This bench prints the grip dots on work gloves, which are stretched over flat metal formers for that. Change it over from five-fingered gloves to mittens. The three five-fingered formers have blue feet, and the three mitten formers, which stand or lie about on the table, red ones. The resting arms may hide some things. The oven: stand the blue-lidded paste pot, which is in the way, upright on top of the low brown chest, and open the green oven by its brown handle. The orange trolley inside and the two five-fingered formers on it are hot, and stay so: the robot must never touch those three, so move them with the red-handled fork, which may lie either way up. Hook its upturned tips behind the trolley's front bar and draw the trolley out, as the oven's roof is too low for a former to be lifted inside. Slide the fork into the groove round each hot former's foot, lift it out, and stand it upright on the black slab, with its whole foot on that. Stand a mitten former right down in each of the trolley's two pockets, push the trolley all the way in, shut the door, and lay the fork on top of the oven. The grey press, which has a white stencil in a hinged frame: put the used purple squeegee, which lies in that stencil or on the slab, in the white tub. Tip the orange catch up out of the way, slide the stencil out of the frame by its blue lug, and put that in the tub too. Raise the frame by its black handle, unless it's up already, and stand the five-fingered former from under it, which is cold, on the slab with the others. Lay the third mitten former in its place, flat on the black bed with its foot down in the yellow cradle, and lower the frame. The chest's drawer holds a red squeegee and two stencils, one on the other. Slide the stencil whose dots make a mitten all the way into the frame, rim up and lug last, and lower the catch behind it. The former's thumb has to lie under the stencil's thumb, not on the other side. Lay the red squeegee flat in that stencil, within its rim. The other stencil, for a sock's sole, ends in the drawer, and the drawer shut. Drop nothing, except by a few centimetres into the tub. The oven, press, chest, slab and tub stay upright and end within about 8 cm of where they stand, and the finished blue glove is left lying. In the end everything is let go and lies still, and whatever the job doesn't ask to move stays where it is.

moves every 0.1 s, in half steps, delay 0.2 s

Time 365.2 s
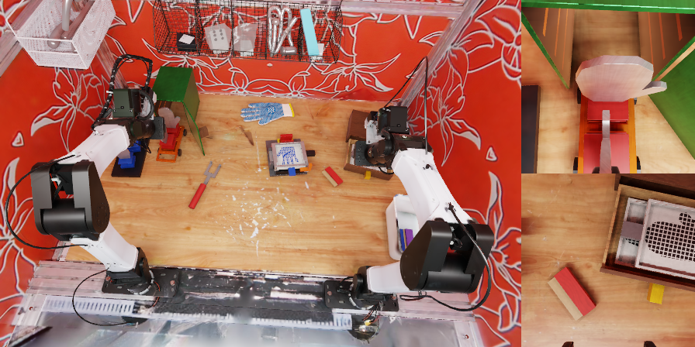C560 R579675369504587550600500494040 L421681400509575565600494492005

L502506494
L502506494
L500506494
L499486497502500501495
L500464500506502500495
L498476499504500501495
L496484499501498503495
L495490502499498504495
L495492502
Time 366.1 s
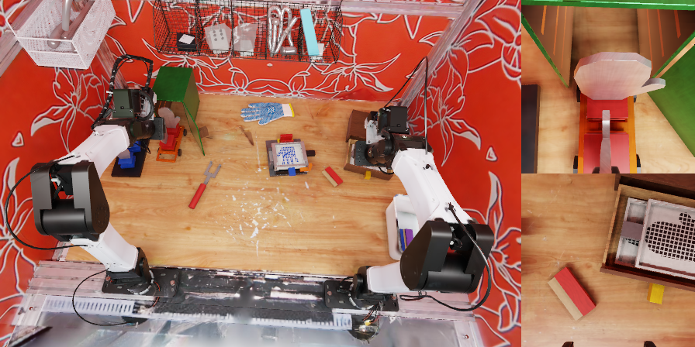C560 R579675369504587550600500494040 L421681400510575565599495491005

L496496505
L502500507497498503495
L500500506
L500498506
L499504504
L500508500494500500495
L501510498494500500495
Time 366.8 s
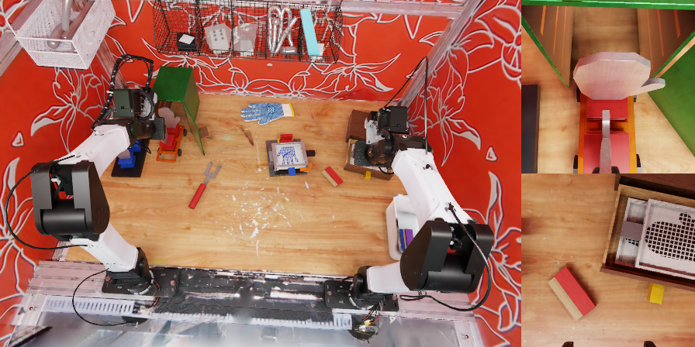C560 R579675369504587550600500494040 L421681400509575565599495491005

L500510500494498500495
L498510499494498500495
L498510499494498500495
L498510499494498500495
L498510499494498500495
L498510499494498500495
L498510499494498500495
L499510497
L499510497
L499510497
L499510497
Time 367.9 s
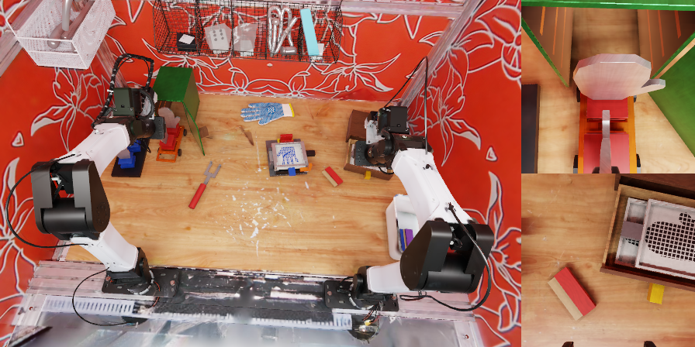C560 R579675369504587550600500494040 L421681400509576564599495491005

L499510497
L499510497
L499494497504498501495
L500476500510498501495
L497478497510498501495
L496480492510496501495
L497482490508496501495
L495484490508496501495
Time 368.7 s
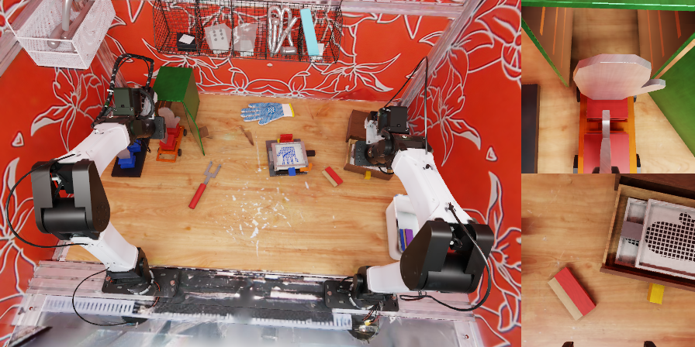C560 R579675369504587550600500494040 L421681400509576564599495491005

L497490490504496501495
L496496492
L498502493500496500495
L498508493
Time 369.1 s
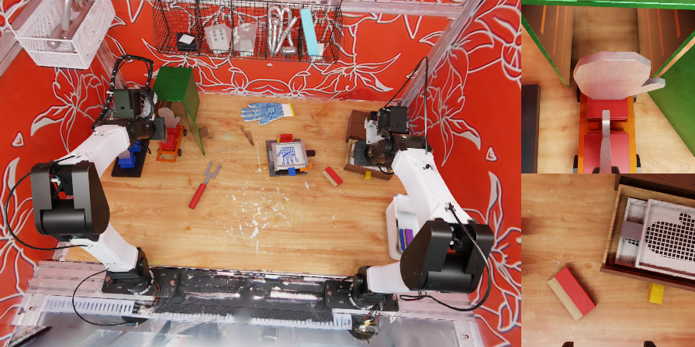C560 R579675369504587550600500494040 L421681400509575565600495491005

L498514493497496501495
L498514493
L498514493
L498514493
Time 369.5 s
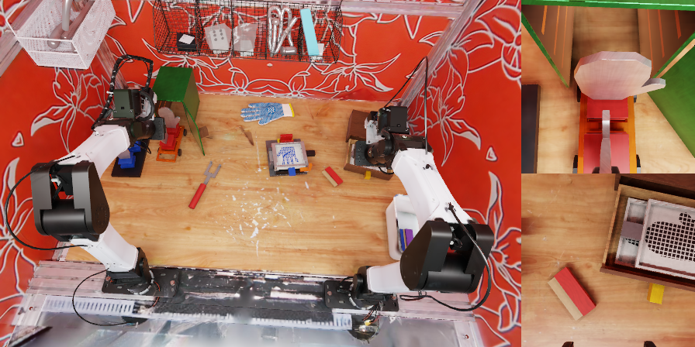C560 R579675369504587550600500494040 L421681400509575565600495492005

L499512491496500501495
L498512489
L498512487494502500495
L498512487494502500495
L498512487494502500495
L500512487494502500495
L500512487494502500495
L501510490
L501510490
L501510490
L499510489
L499510489
L501510490
L501510490
L501510490
L501510490
L501510490
L501490496502502501495
L501468503511500499495
L500468500509500499495
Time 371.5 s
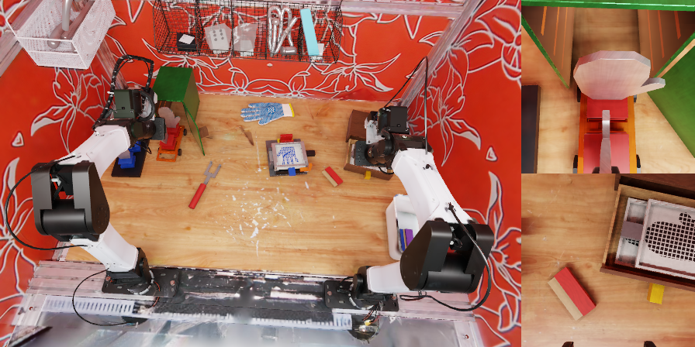C560 R579675369504587550600500494040 L421681400509575566600495492005

L500468500508500501495
L501468498508500501495
L499468496506500500495
L499468497506500500495
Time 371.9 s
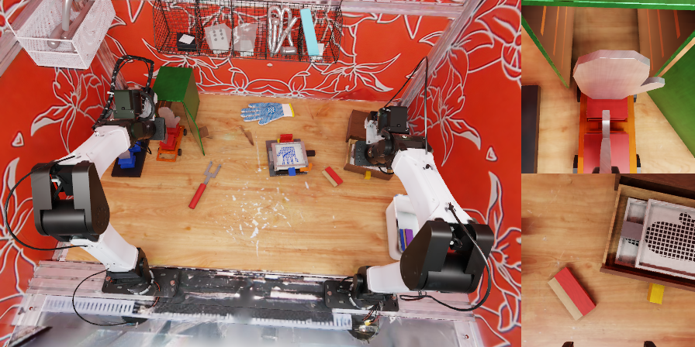C560 R579675369504587550600500494040 L421681400509575566600496492005

L499464502511500499495
L500470506511500499495
L500476506508500501495
L497482508506498500495
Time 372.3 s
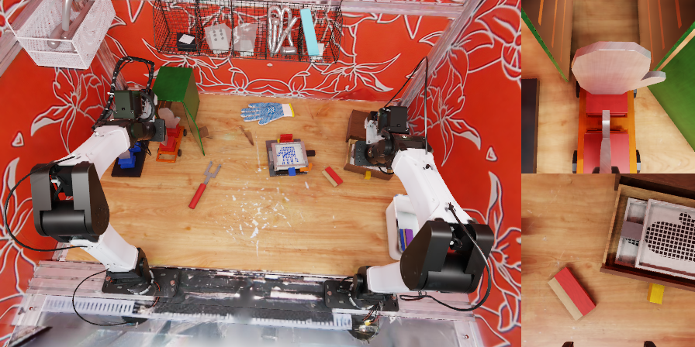C560 R579675369504587550600500494040 L421682399509576564600495492005

L497486508
L497484508
L500484506
L499484508
L499484508
L499484508
L499484508
L499484508
L499484508
L500486506
L500486506
L500486506
L500486506
L498486506
L497486508504500499531
L500486506504500499531
L499484508504500499523
L499480515508500501500
L499476516511500499500
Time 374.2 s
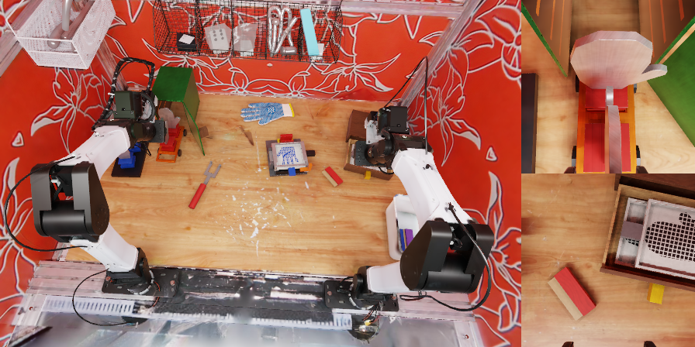C560 R579675369504587550600500494040 L422683398509578562600495492034

L500476519511500499500
L497464490504500499500
L494452462496502499500
L492422455502502501500
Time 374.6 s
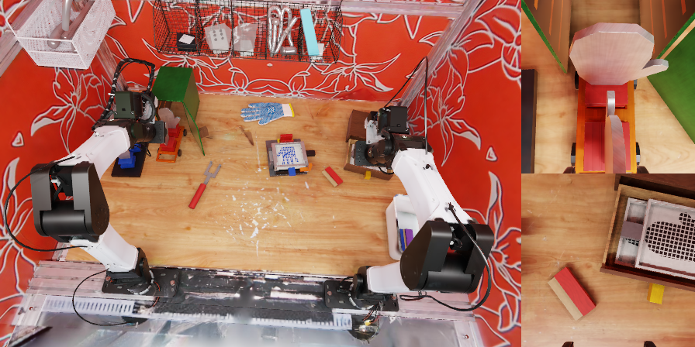C560 R579675369504587550600500494040 L422683397509578561600495492035

L490390461512500502500
L514406465525506502514
L534434463533512503514
L556488443530518504508
